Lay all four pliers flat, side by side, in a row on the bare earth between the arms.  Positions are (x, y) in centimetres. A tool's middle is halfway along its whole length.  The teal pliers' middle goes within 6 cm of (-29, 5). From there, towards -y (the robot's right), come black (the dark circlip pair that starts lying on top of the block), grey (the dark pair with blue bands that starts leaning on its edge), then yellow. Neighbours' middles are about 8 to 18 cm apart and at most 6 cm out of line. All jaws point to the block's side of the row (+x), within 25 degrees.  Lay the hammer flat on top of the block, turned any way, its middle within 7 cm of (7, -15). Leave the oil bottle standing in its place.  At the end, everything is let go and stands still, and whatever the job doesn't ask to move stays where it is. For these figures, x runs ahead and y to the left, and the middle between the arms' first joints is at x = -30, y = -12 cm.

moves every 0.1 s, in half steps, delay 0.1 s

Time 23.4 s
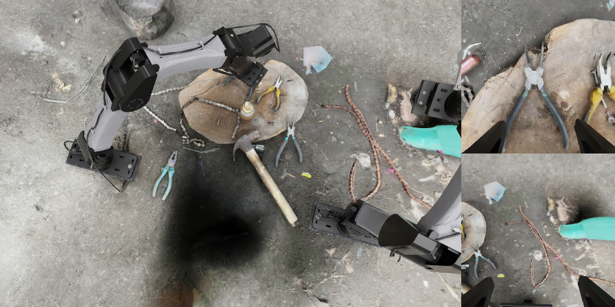C577 R611670318509589545598501479092 L512734368521595524581497442074

L495508524508500506500
L495506522507500504500
L495504524507500504500
L497502523509500504500
L497504521509500504500
L497504521509500504500
L495504524507500504500
L495504524507500504500
L495504522507500504500
L496520528507500504500
L498534533507500504500
L498540533507500504500
L496544534508500506500
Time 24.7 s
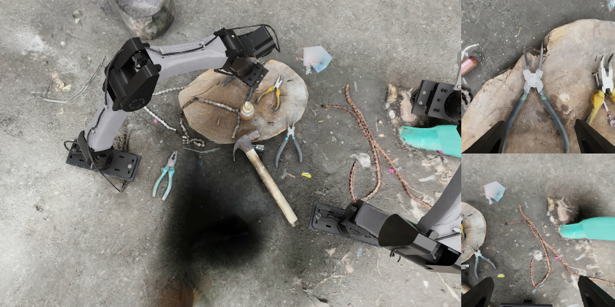C577 R611670318509589545598501479092 L512736368521595524581497441074

L494540534508500506500
L491536533507500504500
L489530531507500504500
L488528529507498504500
L490530529508498506500
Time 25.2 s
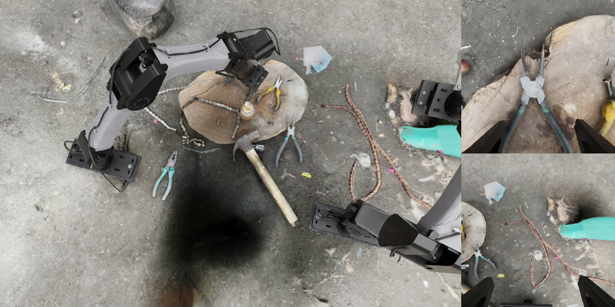C577 R611670318509589545598501479092 L513740370522595524581497441074

L490534529506498507500
L488536527506500507500
L488530527506500507500
L487522526505500505500
L487518524505498505500
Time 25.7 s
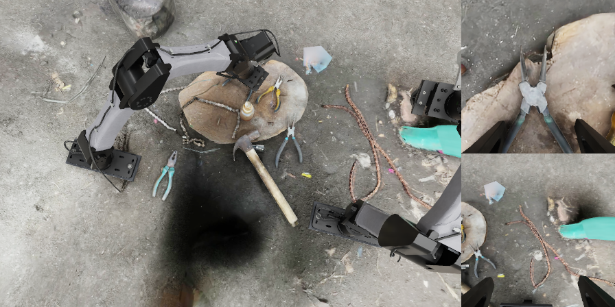C577 R611670318509589545598501479092 L513743370521595525581497441074

L487516524505498505500
L487516522506498507500
L487516522506498507500
L485516522506498507500
L487516522506498507500
L487516522506498507500
L485516522506498507500
L485516522506498507500
L487516522506498507500
L487516522506498507500
L487516522506498507500
L485516522506498507460
L487516522506498507460
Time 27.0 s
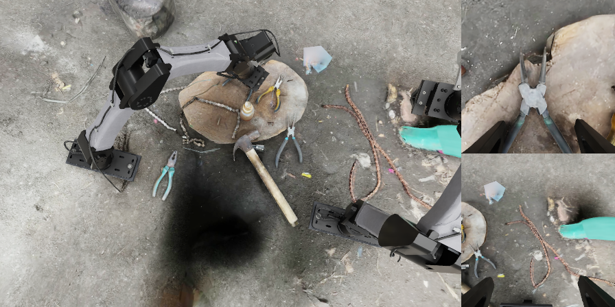C577 R611670318509589545598501479092 L514744371522594525581497441065

L488516517503500505460
L487516515503500505464
L487516515503500505466
L487516515503500505466
L487516515503500505466
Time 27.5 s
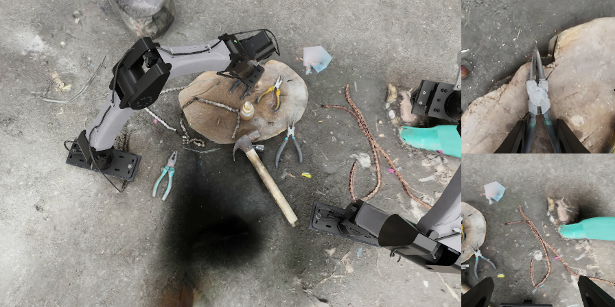C577 R611670318509589545598501479092 L514744371522594526581498441035

L487488513503500505490
L484460510503500505490
L479414505501498506490
L476370502501498506490
L456340488
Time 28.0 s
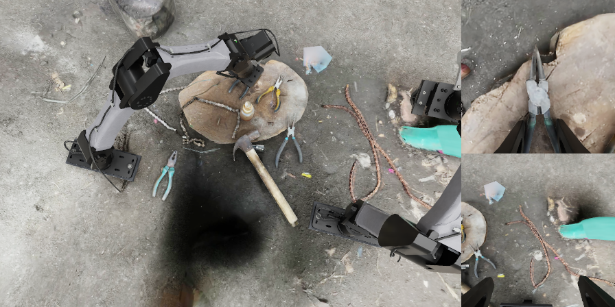C577 R611670318509589545598501479092 L512743371518595525581500441034

L469352489507500496490
L449344477508500492490
L436374464509500494490
L418404449
L417418445
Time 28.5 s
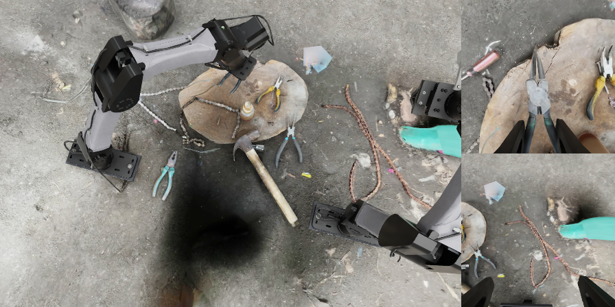C577 R611670318509589545598501479092 L504725367518595525581500441034

L446432463505500495490
L454438461506498492490
L454444451506498492490
L442448438506498492490
L466442452507498488490
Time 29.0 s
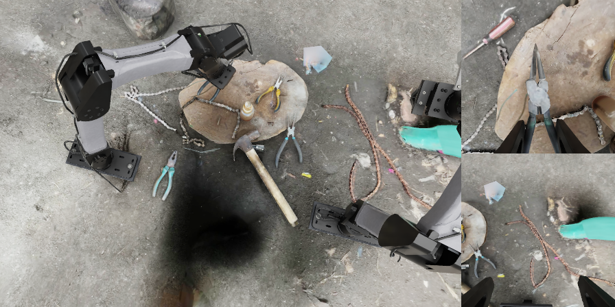C577 R611670318509589545598501479092 L489722358513596523581503441034

L474446451509496486490
L473454447509492486490
L459466430506488488490
L473462447506490488490
L480462449507486486490
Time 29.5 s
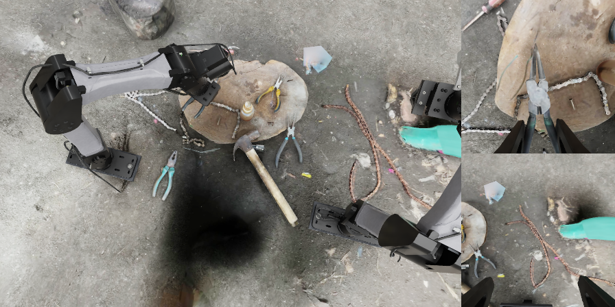C577 R611670318509589545598501479092 L480721346513596523581503441034

L477470444507482486490
L467480428506480488490
L477474446506484488490
L484474448505482486490
L482482442506480488490
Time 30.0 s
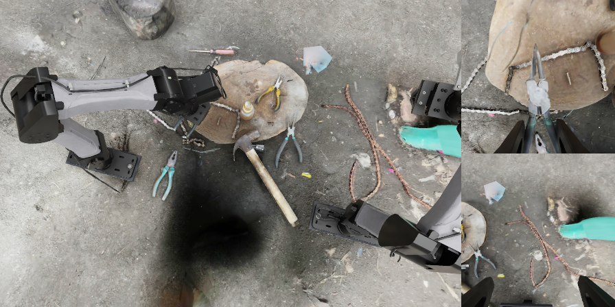C577 R611670318509589545598501479092 L474722334513596524584502446034

L476490423504478489490
L482484442504480489490
L485484446504478489490
L487488444504476489490
L483496426502478491490
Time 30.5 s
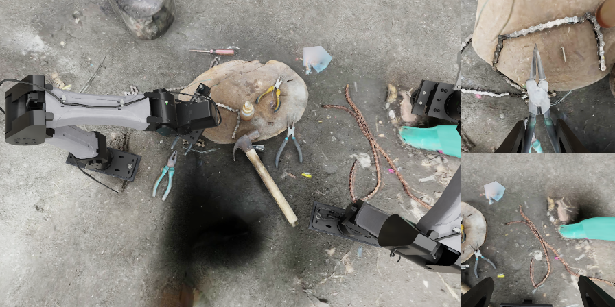C577 R611670318509589545598501479092 L471725321512596525587501452034

L485490444502480491490
L490492447502478491490
L493496442502476491490
L493506426503476493490
L492506447503478495490
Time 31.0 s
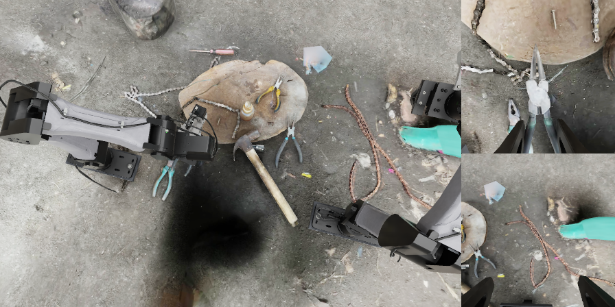C577 R611670318509589545598501479092 L470728306513596525590499457034

L494512450503476497490
L500514447503476495490
L506520431503478495490
L510510446501480494490
L520512452500478490490
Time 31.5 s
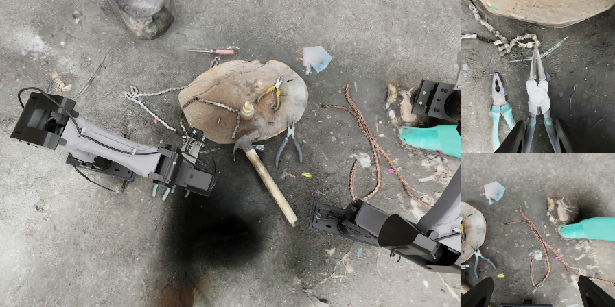C577 R611670318509589545598501479092 L469736293508596526593502464034

L529514450499478488490
L534520443499482488490
L534510451499484488490
L530506470497486488490
L525504484497490488490
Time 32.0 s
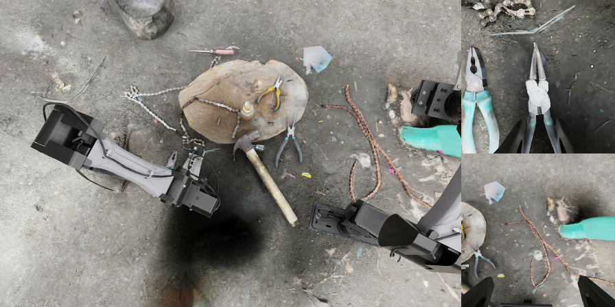C577 R611670318509589545598501479092 L470744285506596527596502472034

L521508491498494490490
L515510494500494492490
L508506498501496496490
L500506502
L497504505
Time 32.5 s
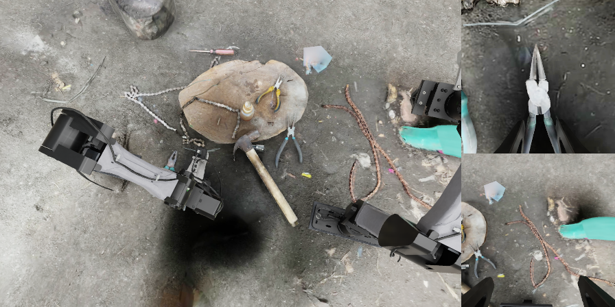C577 R611670318509589545598501479092 L474748283510596525596497474034

L495506505
L495506505
L495506503
L497504503
L497500503
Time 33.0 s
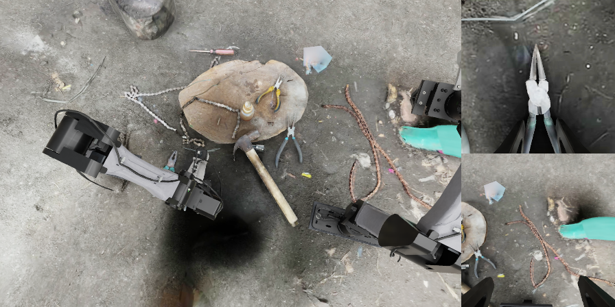C577 R611670318509589545598501479092 L474751283510596525596496474034

L497498503
L497498503
L497498503
L497498503
L497498503
L497498503
L497498505
L497498505
L497498505
L497498505
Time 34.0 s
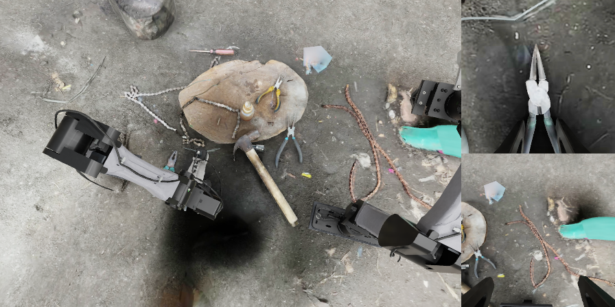C577 R611670318509589545598501479092 L474751283510596525597496475034

L497498505
L497498505
L497496505502498501514
L497492505502498501508
L497484505502500501517
L496478501500500502508
R481518496499498502500 L494450501500500502516
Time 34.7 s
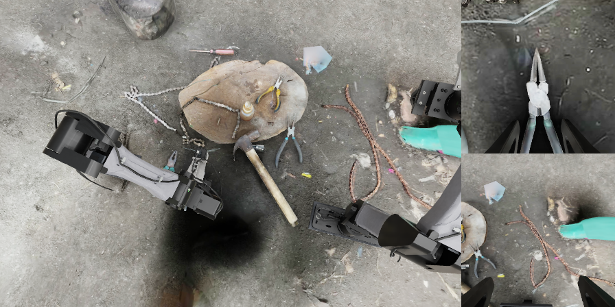C577 R611670318509589545598501479092 L474750284510596527597496476051

R461534493499494504500 L496424501499500502511
R442552489499492506500 L491404512496500499507
R432548491503492505500 L485394522493502497500
R436542497507496504500 L469402534492502502500
R441542502509498504495 L452422548493504506500
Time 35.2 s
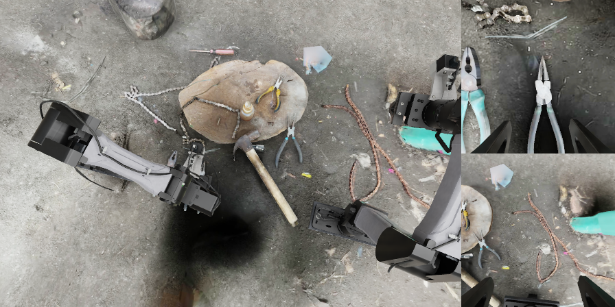C577 R602680315502592540599504485092 L472740287511596527597495477063

R443546503507498504495 L439438553492506510500
R445548503507498504500 L427450558490508511500
R464530504509502502500 L437468537491510512500
R466530504509502502500 L438474533489512513500
R460534505509502504500 L436476533486512511500
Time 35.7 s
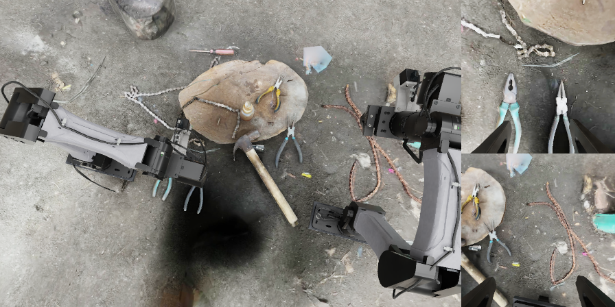C577 R590691313495592539599509491088 L464730299510596527598495480063

R447548502507498504500 L425474546484510510500
R462534503507502503500 L441476530485510508500
R464532506507502503500 L442478526485514508500
R461536507509502504500 L439482529484514510500
R449550502507500504500 L428482542482512510500
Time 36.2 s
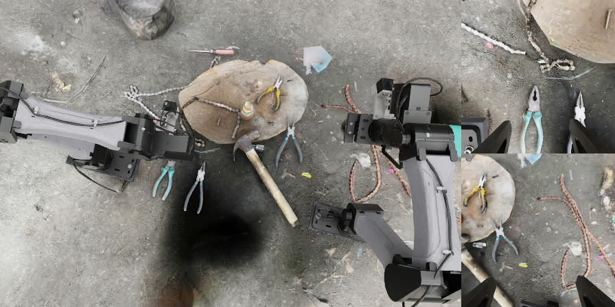C577 R580700312491592538599512495088 L455726309507597525598498480063

R464534502507502504500 L444482523483512506500
R465532508509504504494 L445486519483516506500
R460536512510502506494 L444488523483518506500
R448552504508498506500 L434484536482516504500
R444558505506498509500 L443482528484518502500
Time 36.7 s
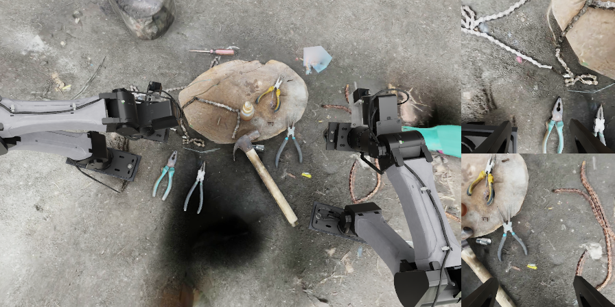C577 R571711310486592536599515500082 L444723321503598522599501483063

R445556509508500508500 L454484515484520502500
R443556511508500508500 L464488506484522500500
R444560515508500508500 L481490496485520497500
R444566517506500509500 L495490487486518495500
R447562519508500508500 L508490480490516492500
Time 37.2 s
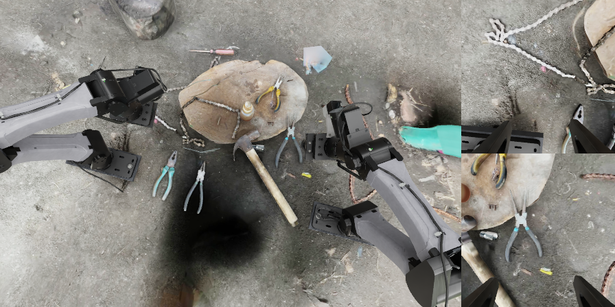C577 R559725308479592533598520506082 L435722329498598518598505482063

R462540521510502508500 L510490479489514490500
R469532526510504508500 L510490481491510490500
R474530531510504506500 L510490481491510490500
R475536524507502504500 L510490481491508490500
R478534520505500505500 L510490481491508490500
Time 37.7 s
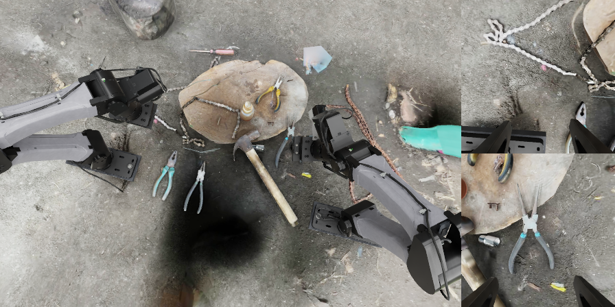C577 R553735309476591533597523508082 L435722328498598518598506479063

R481524517507502504500 L510490483491508490500
R484518518507502504500 L510490481491508490500
R485516514505502503500 L510490481491508490500
R489518513 L510490481491508490500
R490516511 L510490483491508490500
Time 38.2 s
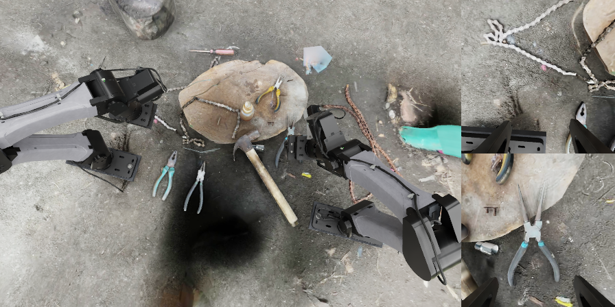C577 R550740312475591534597524509082 L435722328498598518598506479063

R492516508 L510490483491508490500
R492518508 L509490486492506492500
R495514505 L509490486494504491500
R497510503 L509490488494504491500
R496506501 L509490488494504491500
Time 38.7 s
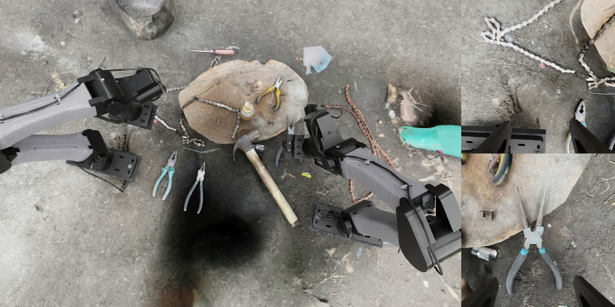C577 R549742313474591534597524509082 L435721328499599516597505477063

R498506500 L508490490494504491500
R498506499 L508490490494504491500
R498506499 L508490490494504491500
R500506498 L510490489496504493500
R500506498 L508490490496504493500
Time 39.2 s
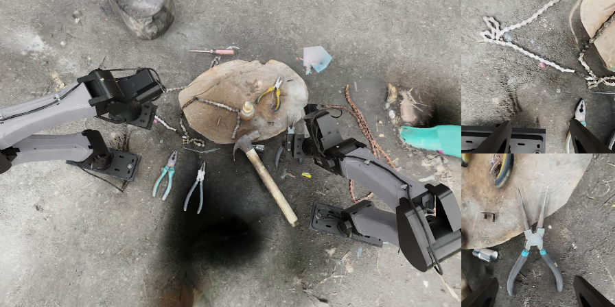C577 R549742313474590535597524509082 L435721327499599516597504477063

R500506498 L508490490496504493500
R500506498 L508490492496502493500
R498506499 L508490492496502493500
R500506498 L508490492496502491500
R500504498 L508490492496502491500
L508490490496504491500
L510490489496504493500
L508492490496504493500
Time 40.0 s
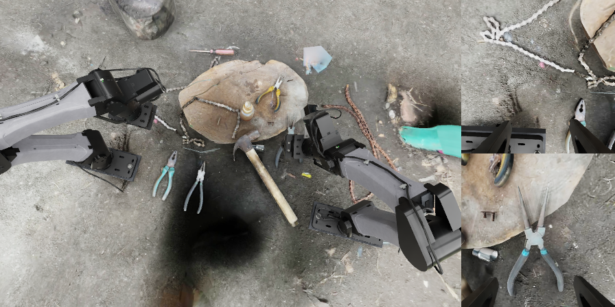C577 R549742313474590534597525508082 L435721327500599516597504477063

L508492490494504493500
L508492492494502493500
L508492492494502493500
L508492490494504493500
L508492490494504493500
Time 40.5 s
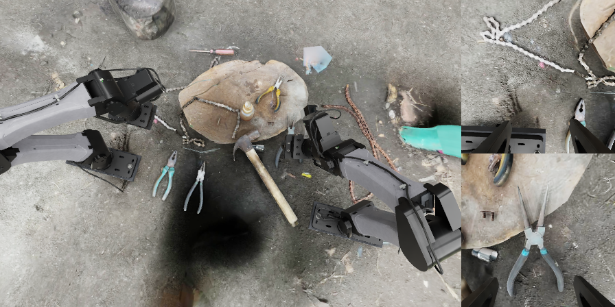C577 R549742313474590535597524508082 L435721327500599516597504477063

L510492489494504493500
L510492489494504493500
R493518504500498502500 L508492490494504493500
R485530508 L508492490494504493500
R483534508 L508492490494504493500
R483524514 L510492489494504493500
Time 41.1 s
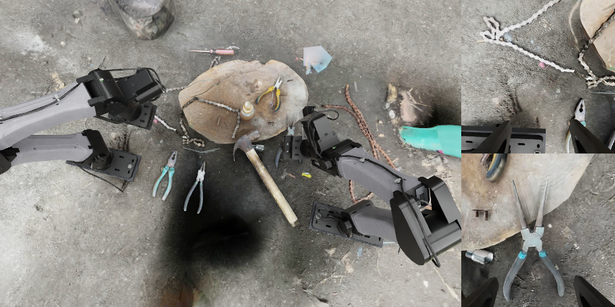C577 R548746313475591533597524508082 L435721327500599516597504477063

R484516520506500507500 L510492489494504493500
R486514520505500505500 L508492492496502493500
R489508513503500505500 L509492494496502493500
R490506511 L509492494499502494500
R490508511 L507490494499502494500
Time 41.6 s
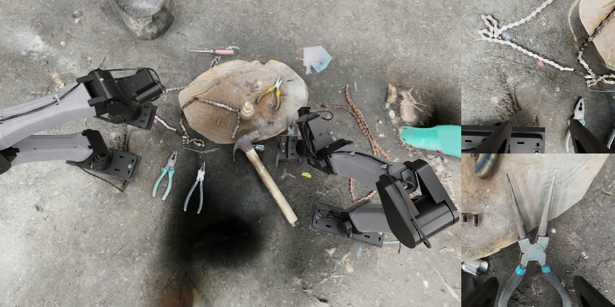C577 R547750315474590534597524509082 L435721327500599515597503476063

R490514509 L507490494499502494500
R489516507 L507490496499502494500
R491510506 L507492496499502494500
R493504506 L507490496498502492500
R495500503 L507490496498502492500
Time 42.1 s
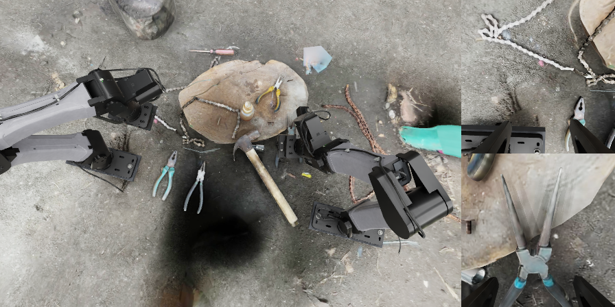C577 R546753316474590535596525508082 L435721327500599515597503476063

R494500501 L509490496499502494500
L509492496499502494500
L509492496499502494500
L507492496499502494500
L507492496499502494500
L507492496497502495500
L507492496497502495500
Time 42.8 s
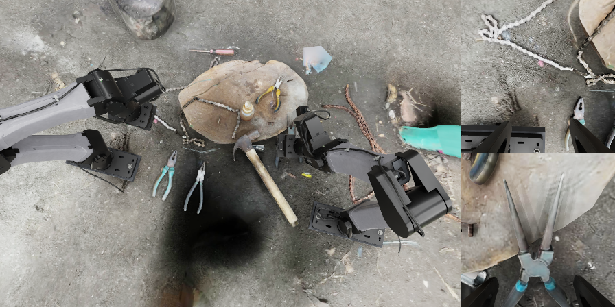C577 R545753317473590535596525509082 L435721327500599515597503476063

L509492496499502494500
L509492496499502494500
L509492496499502494500
L507492496497502495500
R498498500500500500460 L507492496497502495500
R498498500500500500460 L507492496499502494500
R498498500500500500460 L507492496499502494500
R500498500500500500460 L507492496
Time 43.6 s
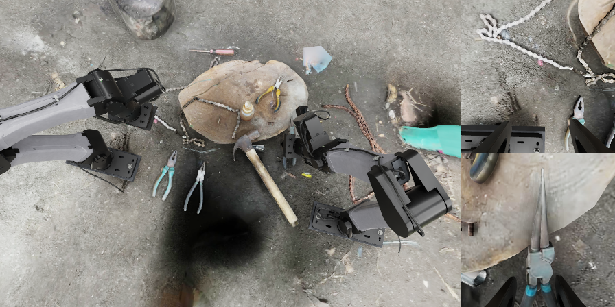C577 R545753316473590535596525509039 L435721327501599514597503476063

R500498500500500500465 L507492496
R500498500500500500465 L507492496
R500498500500500500465 L507492496
R505472495 L507492496
R508444490 L506492499
R510406473496502499490 L506494499
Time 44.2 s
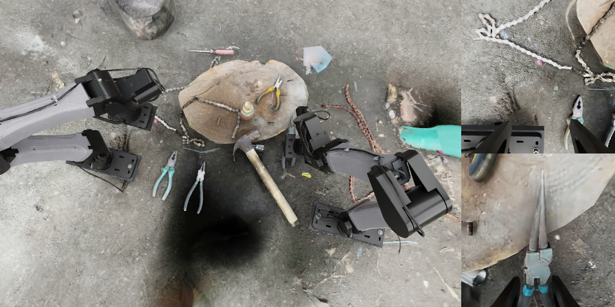C577 R546753316474590534596525508035 L435721326502599514597502476063

R506376464493506497490 L504494501
R491394445488508494490 L504494501
R485428426481512490490 L505494503
R489466408476516483490 L505494503
R505482433480518484490 L505494503
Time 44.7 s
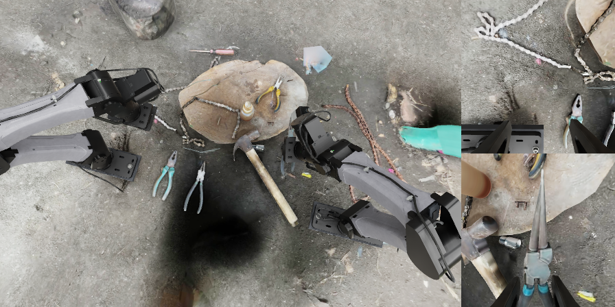C577 R541736306472591530596526508035 L435721326502599513597501476063

R496476449487520487490 L505494503
R482472457491522488490 L505494503
R461468448493520487490 L505496503
R473476465496520491490
R476486469493522487490
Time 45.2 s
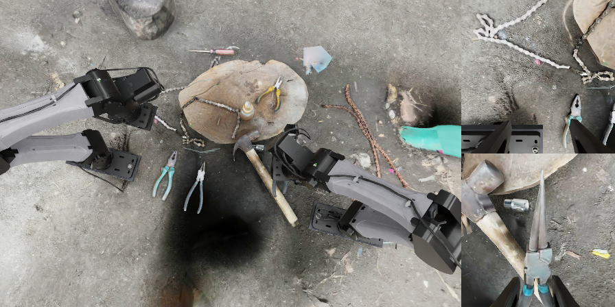C577 R534734291479596519598520502035 L436720326503599514597501475063

R472490468491524486490
R454490460488522484490
R465488471493518489490
R464488478493520489490
R461492474491520486490
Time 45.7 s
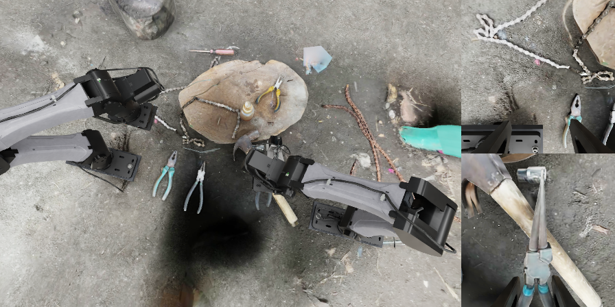C577 R524735283486598512599515493035 L436720326503599514597501475063

R443494466488518484490
R459492475491516488490
R462494476489516488490
R460498477486516485490
R440504471482516484490
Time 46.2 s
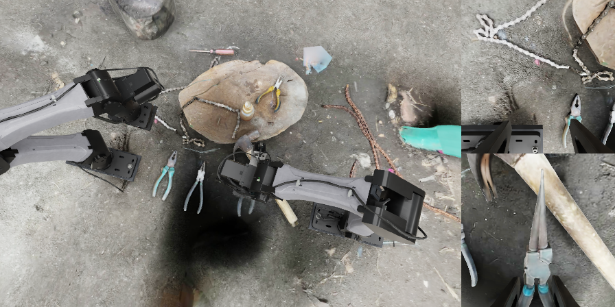C577 R512736278491599507598510485035 L436720326503599514597501475063

R459502475485512487490
R468512477485512487490
R475522481484512483490
R465530482482512484490
R476522483484510485490
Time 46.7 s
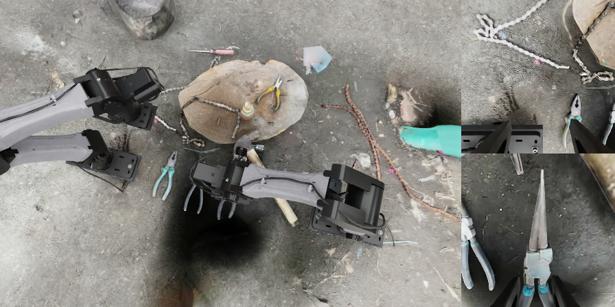C577 R499741275495600500598504478035 L436720326503599514597501475063

R497520486489506488490
R510518489494504491490
R515522492496502491490
R513524493496502493490
R517522492496500491490
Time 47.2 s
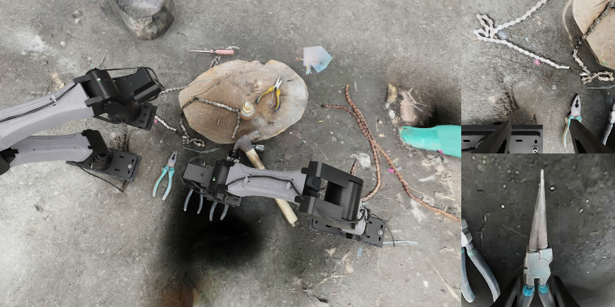C577 R495746274497600496597502475035 L436720326503599514597501475063

R519520493496500491490
R517520494498500490490
R519520493498500492490
R521522493498500490490
R521520493498500490490
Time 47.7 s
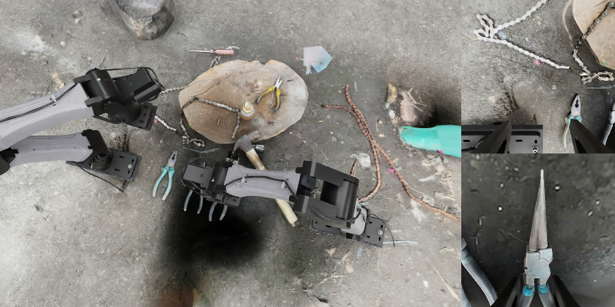C577 R495749273497600495597502475035 L436720326503599514597501475063

R517520494498500490490
R519516493498500490490
R521512495498500490490
R521508495498500490490
R521506495498502490490
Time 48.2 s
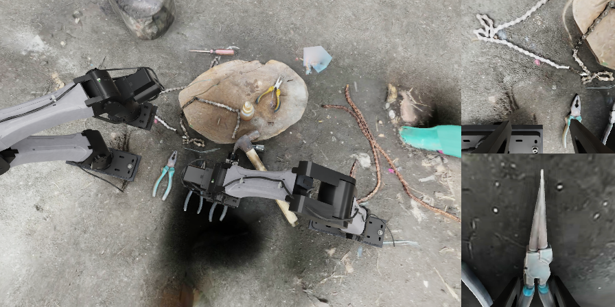C577 R495751273497600495597502475035 L436720326503599514597501475063

R521506495498500490490
R521506495498500490490
R521506495496500491490
R523506495496500491490
R523506495498500490490
R523506495498500490490
R521504495498500490490
R521504495498500490490
R521504495498500490490
R525508494498500490490
R527512494498500490490
R529512493498500490490
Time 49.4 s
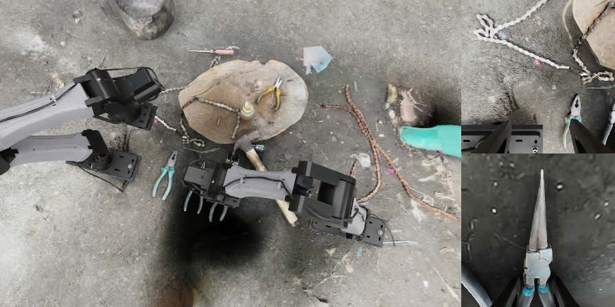C577 R495751273497600495597502475035 L436720326503599514597501475063

R529512493498500490490
R529508493498500490514
R529506493498500490508
R529498493498500490517
R537492491497500486508
R542466503495500487515
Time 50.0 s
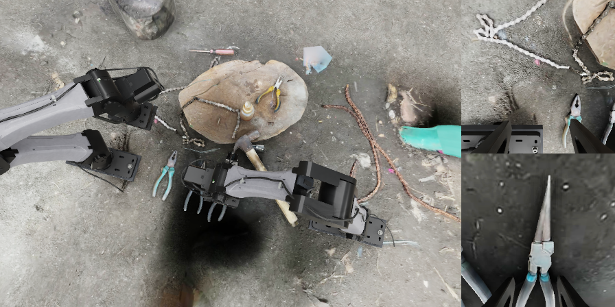C577 R494751273495600496597504475049 L436720326503599514597501475063

R544440514495500487510
R562406535497502486508
R570374553502504489500
R582382561504504493500
R595408556504502491500
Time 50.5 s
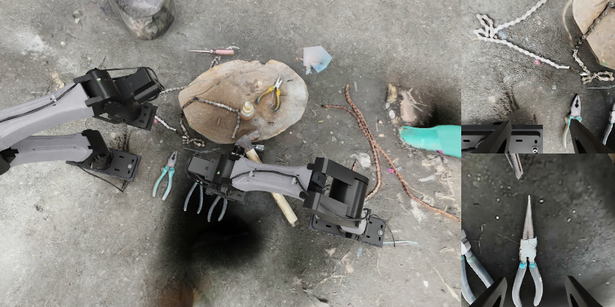C577 R499742278496600495596502472064 L436720326503599514597501475063

R608438549505500486500
R600468532502498481500
R601476536504498481500
R599474545504498483500
R607468555507500484500
